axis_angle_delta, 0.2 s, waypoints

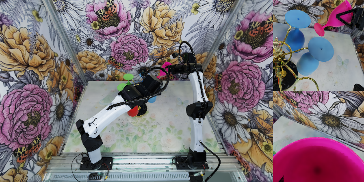R 576 -186 309, 59 64 -50, 57 -76 -30, 77. L 325 -28 380, 80 -26 -54, -10 -95 31, 93. Camera -128 50 878, 65 0 -76, 0 -100 0

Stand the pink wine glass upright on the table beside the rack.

right position: -0.2 1.6 -4.6; rotation: -0.79 0.46 0.40 7.7; gripper: 3.7
left position: 0.7 -0.3 -1.8; rotation: 1.00 0.03 0.00 10.5; gripper: 9.3
